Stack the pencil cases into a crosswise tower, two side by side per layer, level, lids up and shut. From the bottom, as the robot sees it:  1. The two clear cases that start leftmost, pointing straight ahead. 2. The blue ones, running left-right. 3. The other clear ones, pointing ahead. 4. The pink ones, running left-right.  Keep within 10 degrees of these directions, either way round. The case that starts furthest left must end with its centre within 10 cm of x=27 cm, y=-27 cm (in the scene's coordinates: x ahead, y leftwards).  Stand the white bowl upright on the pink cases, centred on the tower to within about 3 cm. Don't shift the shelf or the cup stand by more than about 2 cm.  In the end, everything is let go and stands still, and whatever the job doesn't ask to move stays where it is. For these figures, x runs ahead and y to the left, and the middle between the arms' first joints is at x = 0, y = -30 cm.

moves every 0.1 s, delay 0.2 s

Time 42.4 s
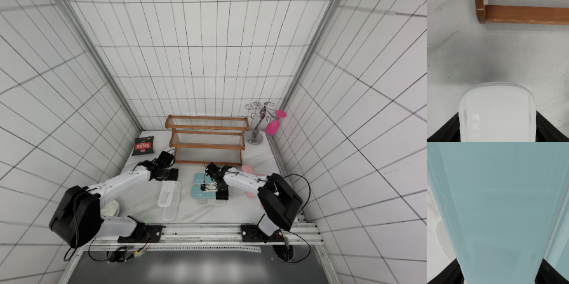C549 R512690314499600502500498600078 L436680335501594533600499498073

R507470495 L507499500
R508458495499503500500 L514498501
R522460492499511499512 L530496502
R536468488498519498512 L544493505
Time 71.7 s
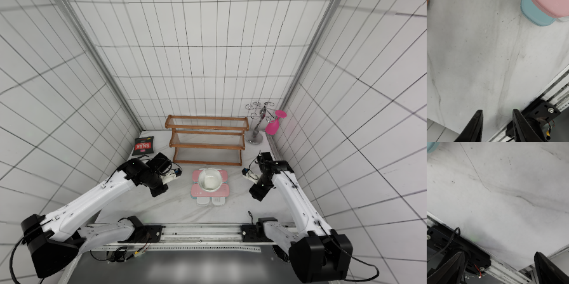C549 R560666308500600501571499570081 L437658308500599512555510417034

L494500490497497500500
L494500491497497500500
L494500491497497500500
L495501492497498501500
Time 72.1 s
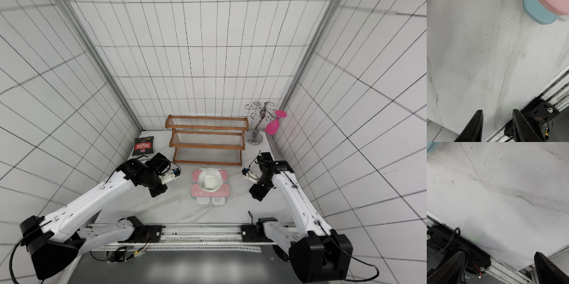C549 R560666308500600501571499570081 L436658308500599512556510418034

L497501494497499501500
L498501497
hold
hold
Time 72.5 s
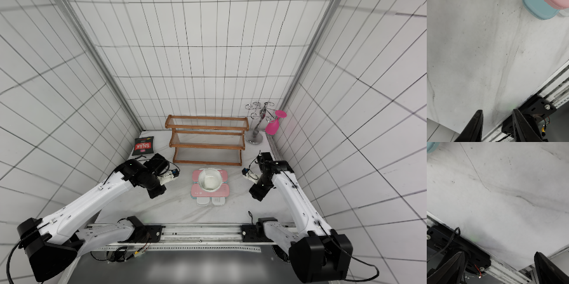C549 R560666308500600501571499570081 L435658306500600509558508419034

hold
hold
hold
hold
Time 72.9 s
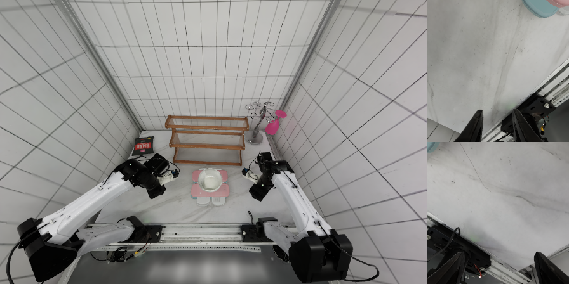C549 R560666308500600501571499570081 L435658305500600509558507419034

hold
hold
hold
hold
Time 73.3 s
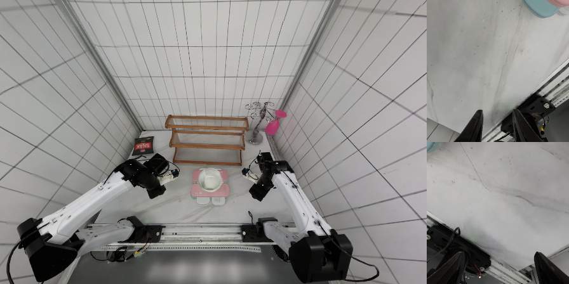C549 R560666308500600501571499570081 L435658305500600509558507419034

hold
hold
hold
hold
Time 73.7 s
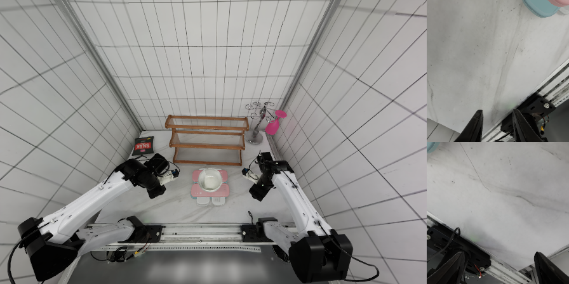C549 R560666308500600501571499570081 L435658305499600508558507419034

done
